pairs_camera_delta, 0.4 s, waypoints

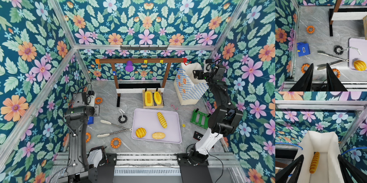R 482 -159 887, -9 -51 85, 100 -7 7, 88. L -273 117 729, -1 8 100, 100 1 1, 31. Camera 901, 1 -63 -78

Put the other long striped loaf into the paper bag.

R: position x=-7 y=-12 z=-52 rotation rx=-0.7 ry=-0.6 rz=-0.2 grip=+1 | L: position x=+0 y=+0 z=+0 rotation rx=-0.1 ry=-0.1 rz=+0.0 grip=-1
